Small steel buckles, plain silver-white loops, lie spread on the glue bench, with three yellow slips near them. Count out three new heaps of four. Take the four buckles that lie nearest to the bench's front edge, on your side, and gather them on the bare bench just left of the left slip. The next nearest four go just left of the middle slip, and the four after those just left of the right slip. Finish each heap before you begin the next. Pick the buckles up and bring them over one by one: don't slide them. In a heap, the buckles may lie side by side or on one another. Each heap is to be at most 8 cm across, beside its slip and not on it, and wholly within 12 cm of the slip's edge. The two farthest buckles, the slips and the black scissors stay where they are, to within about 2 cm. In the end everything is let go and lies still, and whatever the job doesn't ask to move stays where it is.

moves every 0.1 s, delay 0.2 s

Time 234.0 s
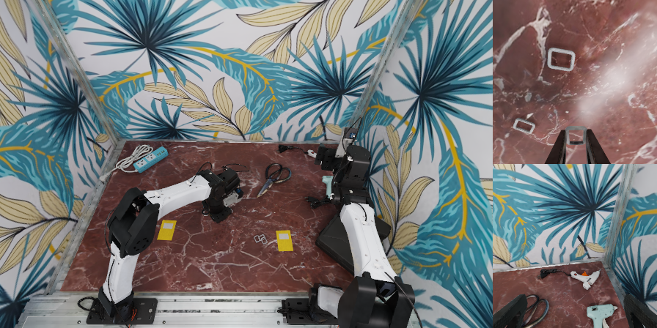C551 R576643386512524596599501487093 L479713354505600504563500422018

L564485467503506493490
L562496471503504493490
L561507472502503494490
L553520477501502495490
L547527484502500494490
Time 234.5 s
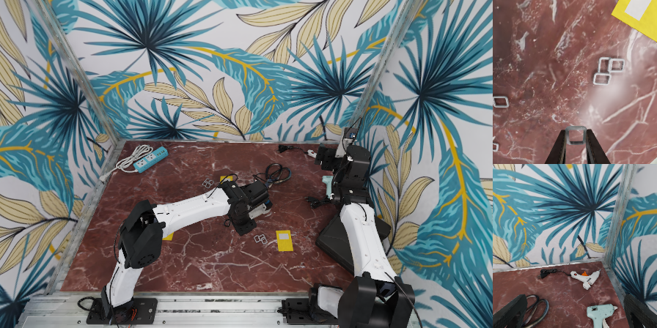C551 R576643386512524596599501487093 L506706339515599508548500412018

L531527495502498495490
L521525501502497495490
L511520505501496497490
L508516505501496498490
L507510505501497498490
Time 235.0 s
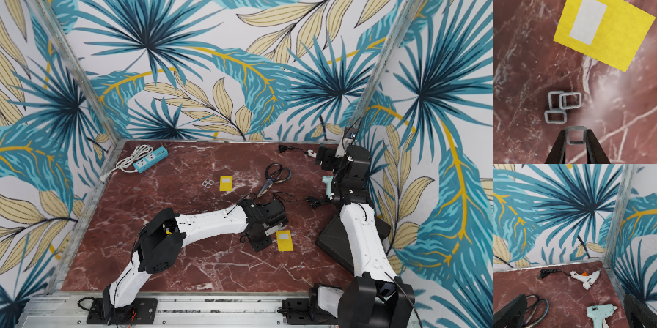C551 R576643386512524596599501487093 L516716333518598508545499411018

L505506504501497498490
L504504504501497499490
L503503503
L503503503
L503503503
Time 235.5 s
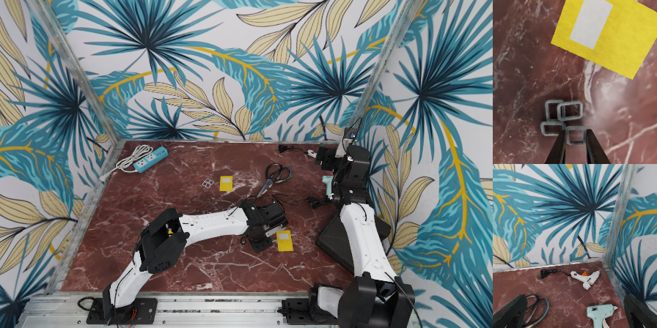C551 R576643386512524596599501487093 L517719333520598509546499411018

L503503504
L502503503
L502503503
L502503503
L502503503
L502503503
L502503503
L502502502
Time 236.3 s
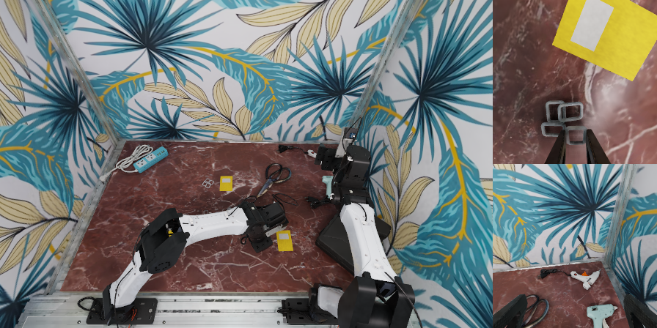C551 R576643386512524596599501487093 L517719333520598509547499412018

L502500502
L502498502
L502498502
L502498502
L503498501
L502498501
L502498501
L502498502
L502498502
L502498501
L502498501
L502498501500500499514
L502498502500500499511
L502498501500500499509
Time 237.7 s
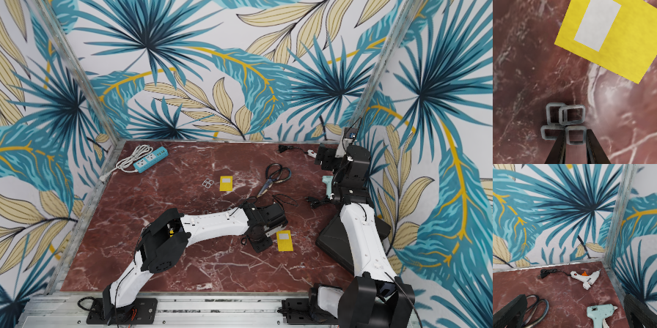C551 R576643386512524596599501487093 L517720334519598509548499412019

L502498501
L502498501
L502498501
L505481502502500496500
L507465503504500492500
L494453507505495492500
L481442511505490492500
L457443518506483493506
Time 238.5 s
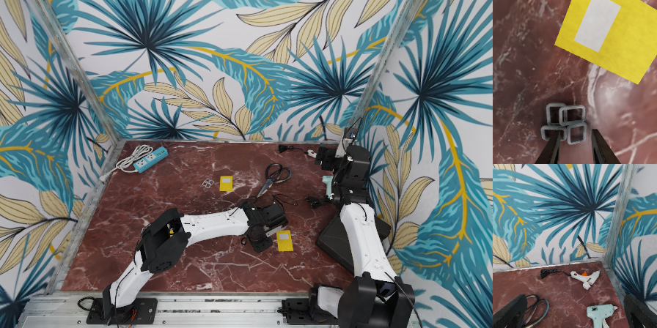C551 R576643386512524596599501487093 L517718334520597510548499412029

L438453525506479494506
L424469528505476496512
L424476530506476496508
L428477529507476495512
L430475529508477494508
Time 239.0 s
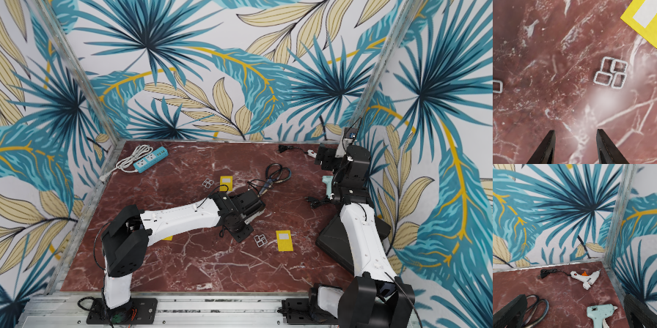C551 R576643386512524596599501487093 L492706341519596519569501427042

L430474529509477494513
L429475529509478494509
L428477528508478495513
L427479527508478496508
L427480526507479497512
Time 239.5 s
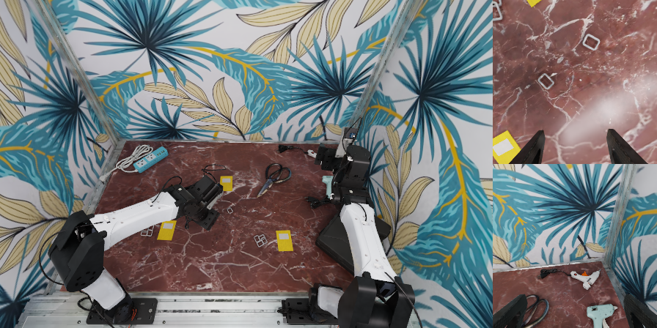C551 R576643386512524596599501487093 L461701351514594531588502453062

L428480524507480497508
L427480524507481497513
L428481522507482498509
L429482522507483498512
L431482522507484497508
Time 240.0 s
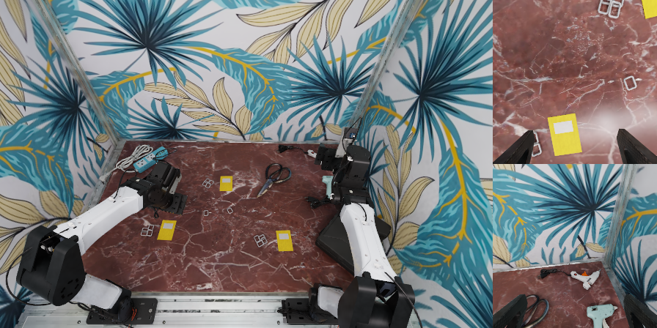C551 R576643386512524596599501487093 L428696361503592539599502487082

L443482520507488497507
L454481520507493498500
L472481519507499498500
L482484517506503499500
L492487512505504499500
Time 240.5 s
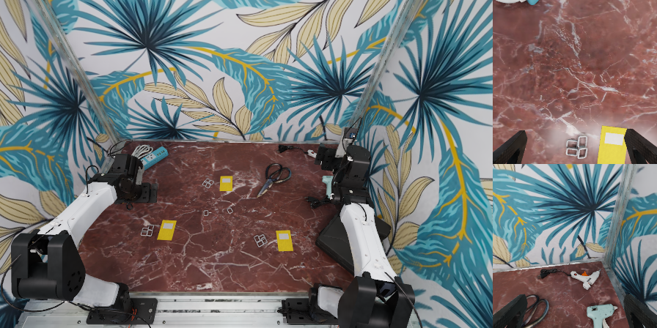C551 R576643386512524596599501487093 L405694366495591541600501509092

L499488509504505499500
L502488508505504499500
L502488508505504499500
L501488508504503499500
L501488507504503499500
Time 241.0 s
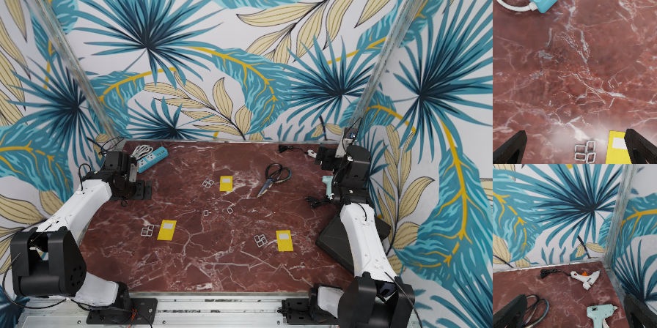C551 R576643386512524596599501487093 L401694367496591542600500509092

L501488507504503500500
L501489507504502500500
L501489507504502500500
L501489507504502500500
L501489507504502500500
L501489507504502500500
L501490506504502500500
L501492504503502499500
L501495502
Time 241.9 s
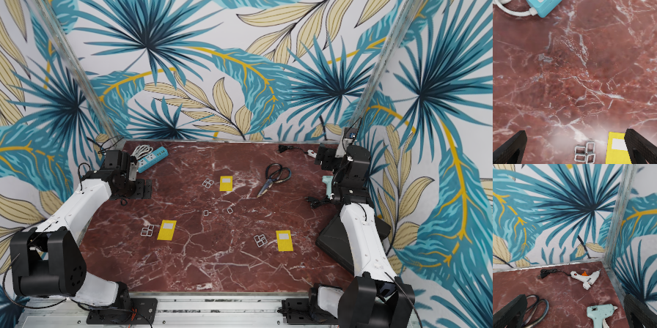C551 R576643386512524596599501487093 L401692368496590543600500508092

L500495502
L500495502
L499495502
L499496501
L500497501
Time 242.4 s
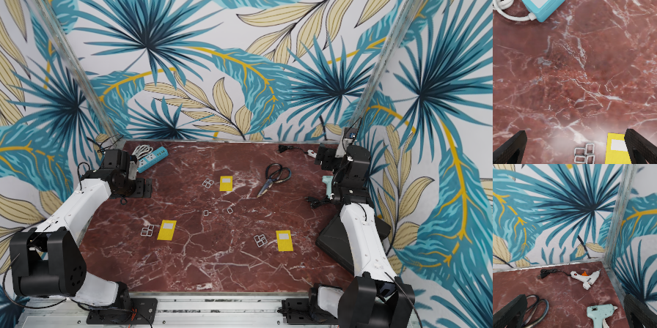C551 R576643386512524596599501487093 L402692369497590544600500507092

L500497501
L500497501
L500497501
L500497501
L499497501
L499497500
L499497500
L500497500
L500497500
L500497500
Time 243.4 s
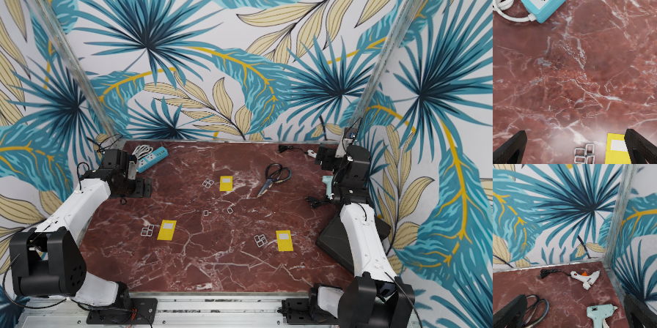C551 R576643386512524596599501487093 L401692369498590545600499507092

L500497500
L500497500
L500497500
L500497500
L500497500
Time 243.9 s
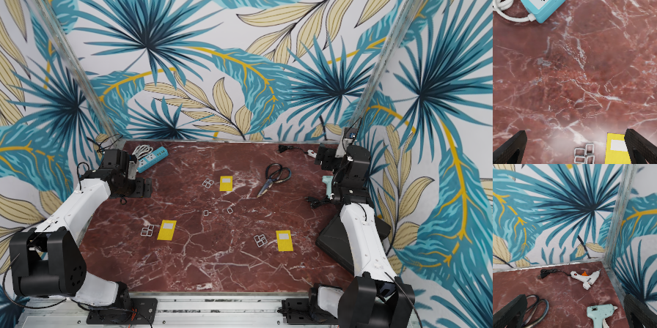C551 R576643386512524596599501487093 L401692369498590545600499507092

done
